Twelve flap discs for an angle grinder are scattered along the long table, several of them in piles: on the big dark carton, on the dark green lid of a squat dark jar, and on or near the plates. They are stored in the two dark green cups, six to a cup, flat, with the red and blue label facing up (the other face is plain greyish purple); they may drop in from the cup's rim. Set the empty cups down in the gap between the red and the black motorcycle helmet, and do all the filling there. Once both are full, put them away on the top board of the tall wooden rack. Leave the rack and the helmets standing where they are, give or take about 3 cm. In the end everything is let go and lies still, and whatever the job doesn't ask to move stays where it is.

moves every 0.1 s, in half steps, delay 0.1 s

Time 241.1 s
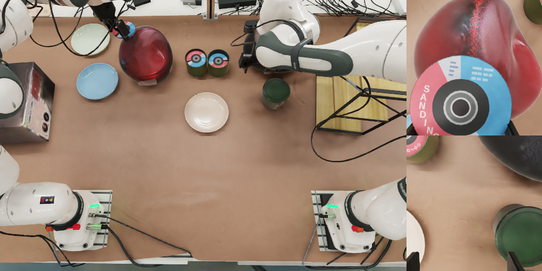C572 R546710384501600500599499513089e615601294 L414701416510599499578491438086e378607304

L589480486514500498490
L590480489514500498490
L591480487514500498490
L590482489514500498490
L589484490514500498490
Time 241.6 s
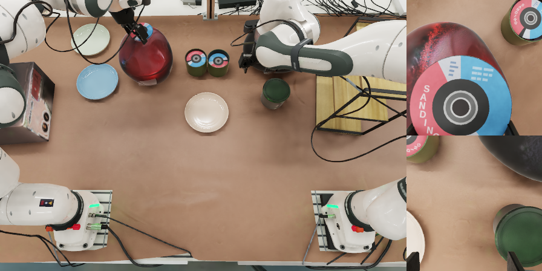C572 R546710384501600500599499513089e615601294 L431700413513599506578493438086e382605301

L587490492514500498490
L587492492516502499490
L586500493514502501490
L583506494516502502490
L581514497515502504490
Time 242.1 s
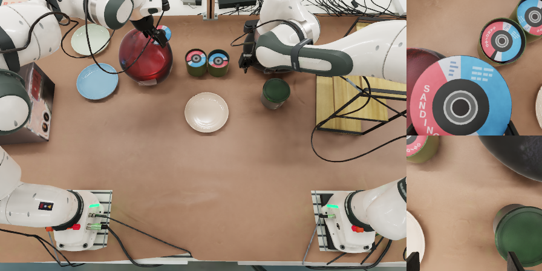C572 R546710384501600500599499513089e615601294 L449702410517598512579494438086e386605299

L578522500515502504490
L578534504512502504490
L578544510509502505490
L579552513508502503490
L579556518506502505490
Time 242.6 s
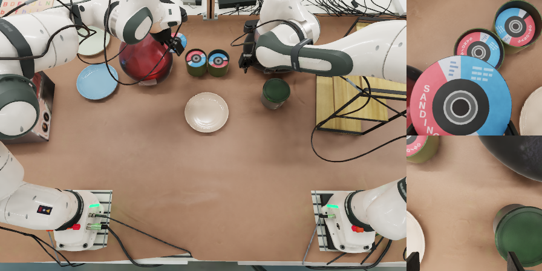C572 R546710384501600500599499513089e615601294 L465710405517597516579497439086e392608301

L581556522506502505490
L583554527506502505490
L585552531508502503490
L587552532508502503490
L585552533508502503490
